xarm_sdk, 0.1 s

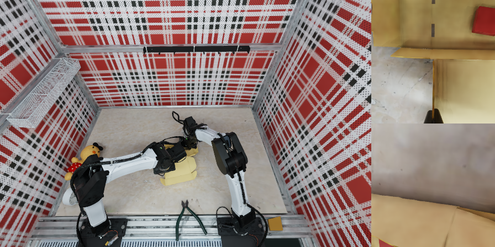R 399 -45 16, 10 43 -90, 14 -90 -42, 0. L 250 48 76, 32 13 -94, 22 -97 -6, 2. Camera -120 -68 875, 64 0 -77, -1 -100 -1
right.set_servo_cartesian([399.3, -45.0, 16.3, -155.0, -8.6, 4.6])
right.set_gripper_position(0)
left.set_servo_cartesian([250.0, 48.0, 76.4, -176.2, -19.7, 11.4])
left.set_gripper_position(17)

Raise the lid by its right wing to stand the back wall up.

right.set_servo_cartesian([389.9, -50.3, 3.6, -156.8, -6.2, 4.8])
left.set_servo_cartesian([247.7, 48.9, 76.4, -175.8, -19.4, 11.3])
left.set_gripper_position(354)
